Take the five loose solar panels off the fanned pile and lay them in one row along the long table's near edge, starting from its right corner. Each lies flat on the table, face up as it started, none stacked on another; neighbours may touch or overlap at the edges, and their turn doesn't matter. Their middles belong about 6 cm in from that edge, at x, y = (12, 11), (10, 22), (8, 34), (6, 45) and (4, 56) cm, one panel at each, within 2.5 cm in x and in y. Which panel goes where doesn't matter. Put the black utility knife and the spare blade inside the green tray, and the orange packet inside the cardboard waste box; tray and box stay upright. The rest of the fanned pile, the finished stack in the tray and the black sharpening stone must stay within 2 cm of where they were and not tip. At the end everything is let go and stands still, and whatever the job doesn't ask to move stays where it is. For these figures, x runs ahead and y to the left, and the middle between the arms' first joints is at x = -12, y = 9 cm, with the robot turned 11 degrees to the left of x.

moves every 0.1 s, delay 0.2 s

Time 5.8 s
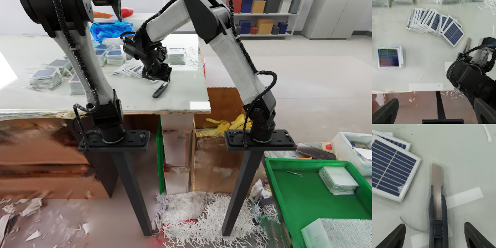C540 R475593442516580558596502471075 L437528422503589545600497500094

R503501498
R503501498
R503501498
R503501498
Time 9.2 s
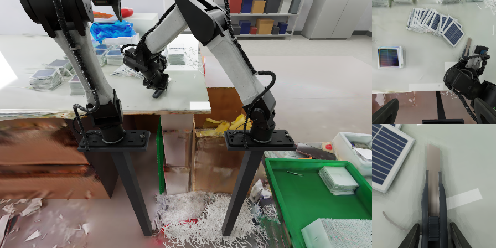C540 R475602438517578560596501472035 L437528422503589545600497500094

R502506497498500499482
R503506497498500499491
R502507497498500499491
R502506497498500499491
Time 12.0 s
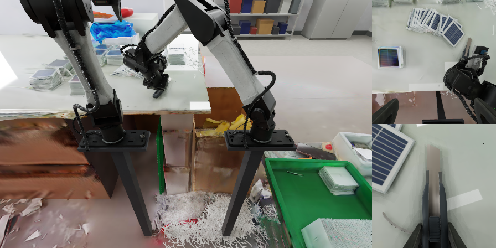C540 R475602438517578560596501471031 L437528422503589545600497500094

R502433483
R505415487
R504420495502501505500
R517430503502501507500
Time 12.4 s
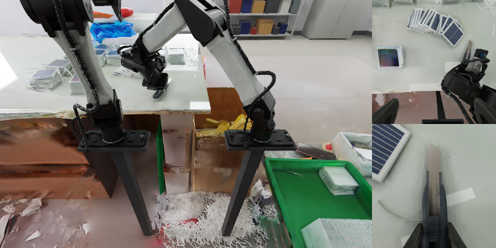C540 R476599433522580556596493473031 L437528422503589545600497500094

R529448507501501507500
R541460508500500505500
R546466513500499505500
R541466516502498507500
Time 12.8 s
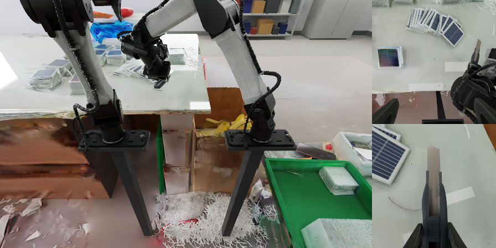C540 R482588431521581555596494472031 L437528422503589545600497500094

R535466517503496508500
R533466517504496509500
R533467518504495509500
R534468518504495509500
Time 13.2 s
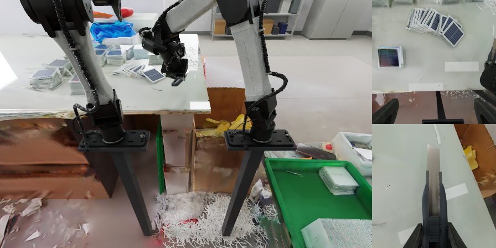C540 R499587433524583550595491470031 L437528422503589545600497500094

R533469519504495508500
R533469519505495508500
R533470519505495508500
R534470518505494507500
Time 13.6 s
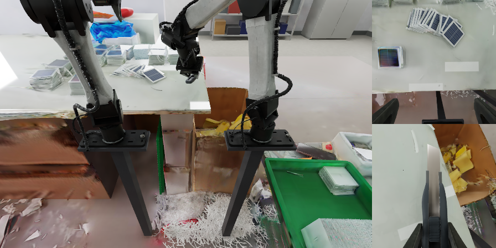C540 R514586436522585547595492470031 L437528422503589545600497500094

R534470519506494507500
R533470520506494507500
R534471519506494507500
R534471520507494506500
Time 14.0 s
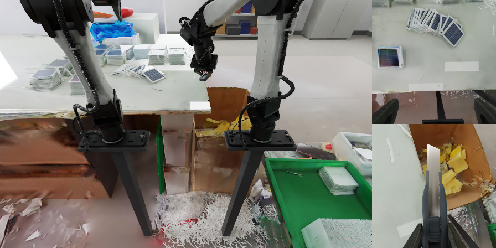C540 R528586438521587544595492470031 L437528422503589545600497500094

R534471519507493506500
R535471518507493506500
R536472517508493506500
R536472516508492505500
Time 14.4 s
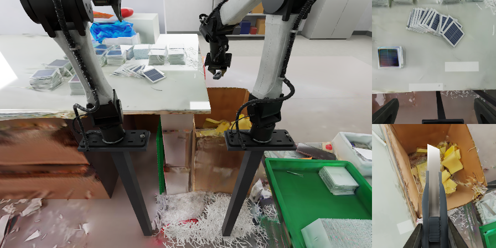C540 R542586440519589541595493470031 L437528422503589545600497500094

R535474513508492504500
R535474511509492504500
R536475509509492504500
R536476507510494503500
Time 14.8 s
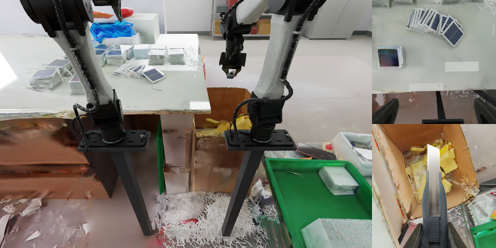C540 R557587441517591537595495470031 L437528422503589545600497500094

R536477506511496502500
R535478504511498502500
R536479501512501501500
R536480500513504500500
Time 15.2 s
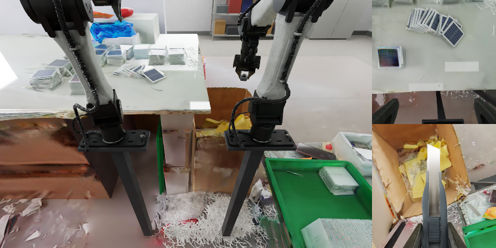C540 R570589437515593534595496469031 L437528422503589545600497500094

R536481498514505499500
R535482496514506498500
R536482495514507498500
R535482495514507497500
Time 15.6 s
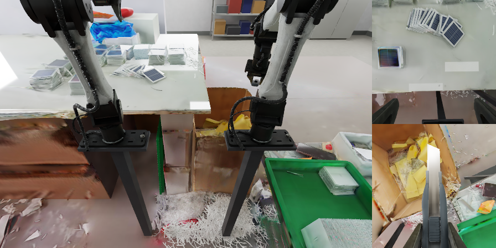C540 R582592430518593532591496460031 L437528422503589545600497500094

R535483494515506497500
R534485492515506496500
R534486491514506496500
R534486492514506495500
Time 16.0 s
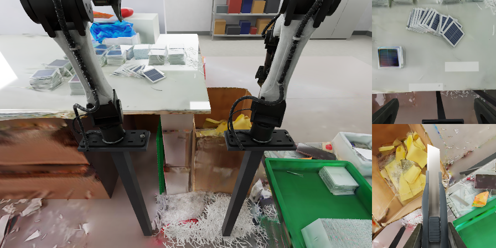C540 R592596421522593530586496449031 L437528422503589545600497500094

R536485493514506494500
R536486493514506493500
R537486492514505493500
R538487492513505492500
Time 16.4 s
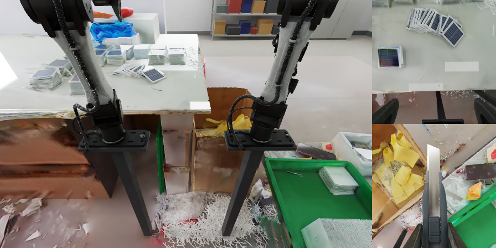C540 R601601411525593527578497438031 L437528422503589545600497500094

R539487492513505492500
R539487491513505491500
R539489489512505491500
R538491487511505491500
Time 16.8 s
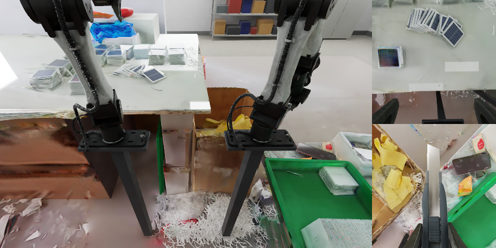C540 R609605401528593525570498429031 L437528422503589545600497500094

R537493485510505491500
R535495483509506491500
R535496481508506491500
R535496480508507489500
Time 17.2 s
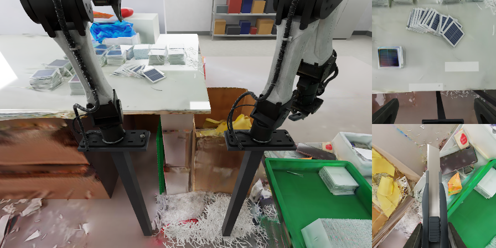C540 R617608390532592523560499420031 L437528422503589545600497500094

R535496478508507488500
R535495477507508487500
R535494476507509486500
R535493475506509485500
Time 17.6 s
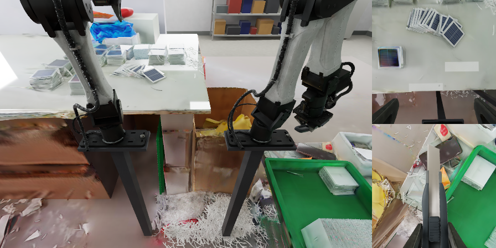C540 R622614378536592519548500412031 L437528422503589545600497500094

R534493473506509485500
R533493470505509485500
R533493469504509484500
R532492468504509484500
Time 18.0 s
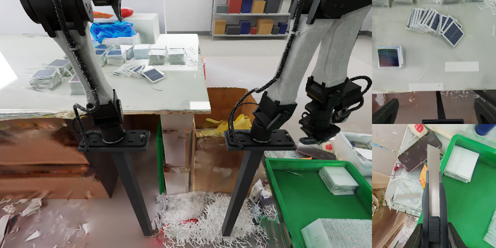C540 R625619366540591513533499405031 L437528422503589545600497500094

R532492466503509483500
R532491464502509483500
R532492463501509483500
R533492462501509483500
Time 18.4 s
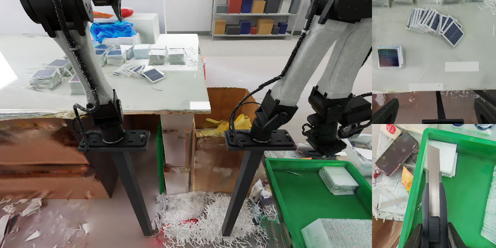C540 R626623353544590507516500401031 L437528422503589545600497500094

R533493461500509483500
R533492459499509483500
R535499463499507482500
R538505465498506482500
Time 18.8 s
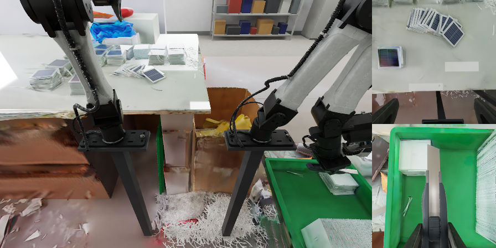C540 R626628341546589500499501400031 L437528422503589545600497500094

R540505470497503483500
R542507477496500482500
R542510482495497482500
R539509486496496484500
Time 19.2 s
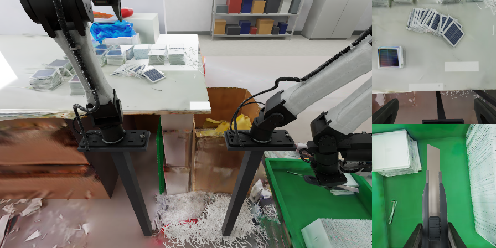C540 R625638333546589496488502401031 L437528422503589545600497500094

R536512488496496485500
R538513487495496484500
R536512488496496485500
R533512489496496486500
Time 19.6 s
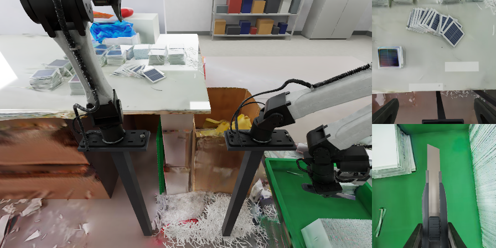C540 R626648332547588496487502401031 L437528422503589545600497500094

R534507489496497486500
R534507489496497486500
R531504490497497487500
R530499490497497488500
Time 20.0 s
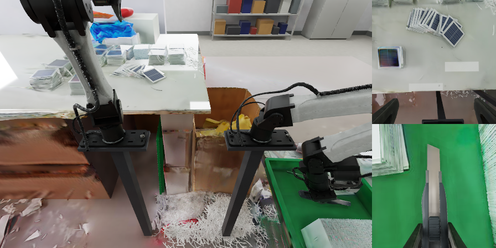C540 R627658332548588496488502401031 L437528422503589545600497500094

R530496491497497488500
R528495491497497488500
R527496492497497489500
R526496492497497489500
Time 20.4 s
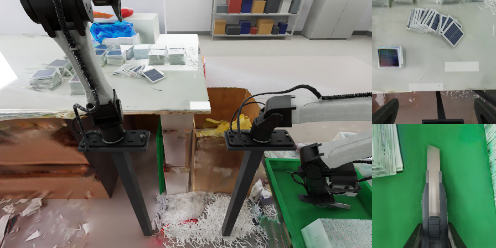C540 R629663331549587495488501401031 L437528422503589545600497500094

R525497492498497490500
R522498493498497491500
R521497494498497492500
R519496495499497493500
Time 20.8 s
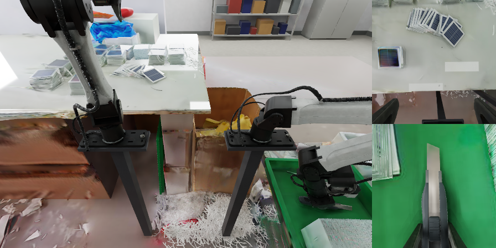C540 R631665330552585494488500401031 L437528422503589545600497500094

R518495495499497494500
R516495496499497495500
R516495496499497495500
R516495496499497495500
